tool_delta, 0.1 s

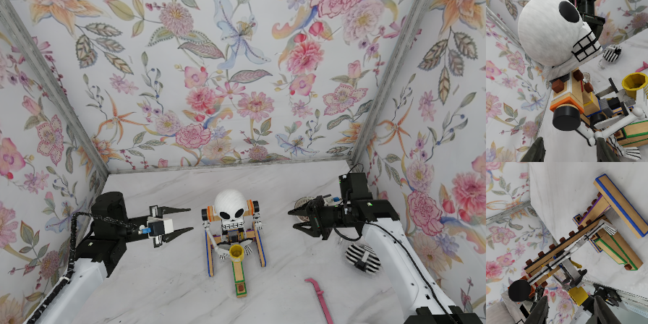R 131 632 383, -78 55 28, 34 76 -56, 39. L -160 581 355, 94 15 29, 15 60 -78, 46. Camera 866, -2 72 70, 100 2 0

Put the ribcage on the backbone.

R531540477485530487499 L496500497500499497501
